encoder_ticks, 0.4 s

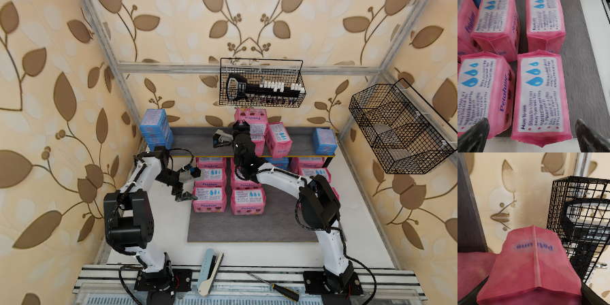R joints 43 125 99 27 44 -92, 529 26 279, 100 -1 1, -1 2 100, 71. L joints 5 96 73 -69 47 96, 302 208 148, 4 -72 -69, -100 -2 -4, 92. Camera -123 69 882, 64 1 -77, 1 -100 0
2536,3470,3174,2360,2547,997,71,2108,3144,2883,1269,2578,3136,92

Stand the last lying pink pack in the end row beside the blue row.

2543,3443,3173,2323,2551,1007,30,2089,3062,2837,1283,2545,3049,93
